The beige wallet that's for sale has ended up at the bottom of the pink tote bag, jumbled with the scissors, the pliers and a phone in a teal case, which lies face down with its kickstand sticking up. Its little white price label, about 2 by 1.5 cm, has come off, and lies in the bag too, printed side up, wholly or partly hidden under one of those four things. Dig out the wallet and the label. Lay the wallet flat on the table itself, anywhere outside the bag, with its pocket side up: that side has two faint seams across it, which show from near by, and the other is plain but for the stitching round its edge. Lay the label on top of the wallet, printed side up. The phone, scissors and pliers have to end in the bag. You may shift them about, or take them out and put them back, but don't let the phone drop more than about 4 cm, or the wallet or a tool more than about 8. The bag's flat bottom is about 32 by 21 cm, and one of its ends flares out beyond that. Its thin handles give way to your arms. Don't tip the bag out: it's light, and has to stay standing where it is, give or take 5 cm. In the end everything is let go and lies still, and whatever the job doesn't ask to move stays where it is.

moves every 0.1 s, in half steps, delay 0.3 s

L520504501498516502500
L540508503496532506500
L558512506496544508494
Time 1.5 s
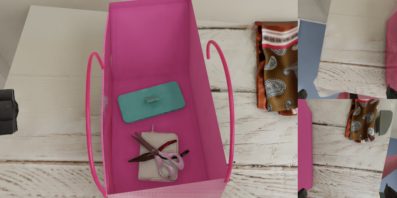C565 R573627305496588548599499510092 L434630304495589546600501509092

L562516506496550508494
L562516504494552508492
L564514504496552508495
L566514504496554506494
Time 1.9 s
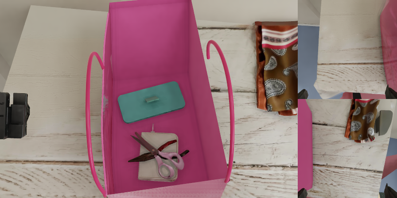C565 R573627305496588548599499510092 L441631304500590544600504491087

L566516504494554506500
L568516504494554506494
L568514504494554506500
L568510504496554506494
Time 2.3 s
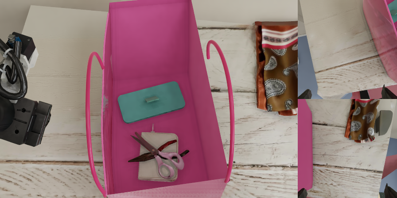C565 R573627305496588548599499510092 L451633304507591541593508465079

L568508506498554504500
L570504506500554504495
L570500506500554504500
L570498506502556504494
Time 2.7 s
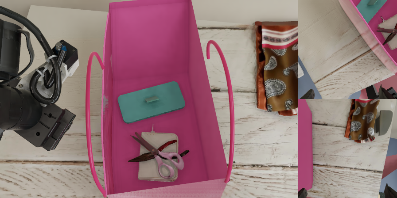C565 R573627305496588548599499510092 L461637305513594532580509440072

L568498508502556502495
L568502506502556502494
L566504506500554502500
L564508506500554502495
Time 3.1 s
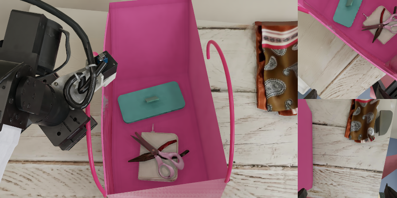C565 R573627305496588548599499510092 L470640305518595525560510421065

L564512508500554502500
L562516506500556500494
L562520506500556500495
L560522508500556500494
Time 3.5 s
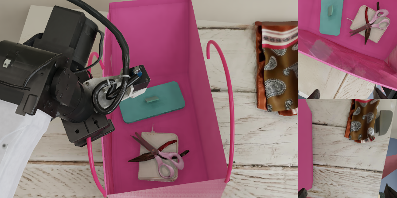C565 R573627305496588548599499510092 L479644305519597516536508407059

L562524510498556500500
L561528512500556500495
L562530510500556498500
L558532510500556498494
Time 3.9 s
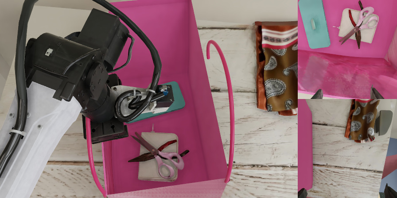C565 R573627305496588548599499510092 L486650305518598506509504401052

L556536507498556498495
L554540509498556498494
L552540509498556496500
L544544509498556496495
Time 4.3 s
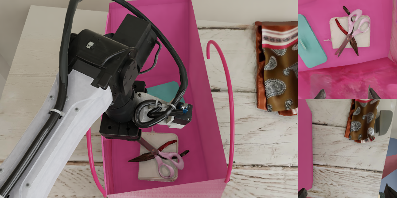C565 R573627305496588548599499510092 L493658305515599497482500402045

L538546508498556494500
L526550506499556492495
L514558499495554492500
L508544493494538494500
